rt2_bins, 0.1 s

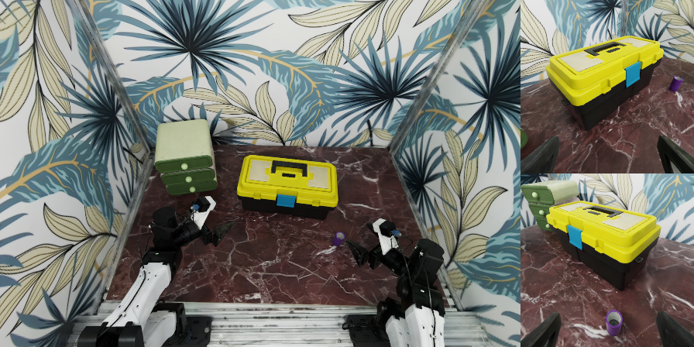R 227 -250 173, 79 55 -28, 56 -83 -2, 89. L 291 178 189, 62 -75 -25, -77 -63 0, 89. Camera -102 68 904, 61 -2 -79, -1 -100 1

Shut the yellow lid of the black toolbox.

0 128 128 129 128 127 129 1 127 128 128 128 128 128 0
